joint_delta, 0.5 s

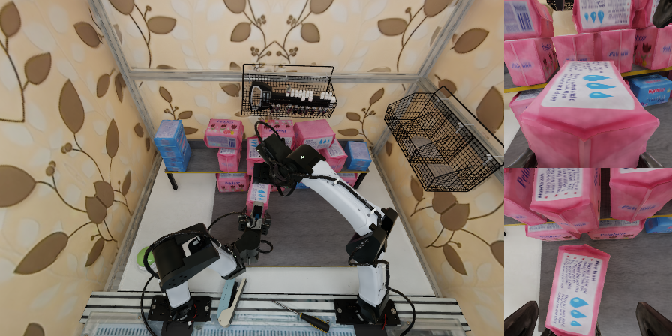R joints 47 116 131 -75 13 45, 353 15 259, 47 20 -86, 3 -98 -21, 92. L joints -59 100 26 74 -53 5, 301 58 153, 99 -12 -1, -12 -99 -10, 67. Camera -123 69 882, 64 1 -77, 1 -100 0

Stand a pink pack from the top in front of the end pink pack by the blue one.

R468487466403432544501 L452601581512438529459
